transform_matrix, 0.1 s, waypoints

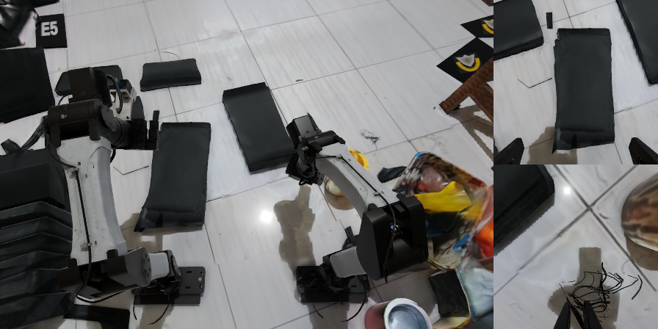R 275 -160 111, 21 -6 -97, -39 -92 -3, 14. L 281 271 310, 49 -2 -87, -2 -100 1, 95. Camera -121 9 876, 50 0 -87, -1 -100 0
right matrix: 0.896 -0.389 0.214 0.275 -0.386 -0.921 -0.060 -0.160 0.220 -0.029 -0.975 0.111; gripper: 0.014
left matrix: 0.871 -0.022 0.491 0.281 -0.015 -1.000 -0.019 0.271 0.492 0.009 -0.871 0.310; gripper: 0.095

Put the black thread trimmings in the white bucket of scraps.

right matrix: 0.803 -0.461 0.378 0.264 -0.414 -0.887 -0.203 -0.191 0.429 0.006 -0.903 0.197; gripper: 0.000
left matrix: 0.870 -0.022 0.492 0.281 -0.015 -1.000 -0.019 0.271 0.492 0.009 -0.871 0.311
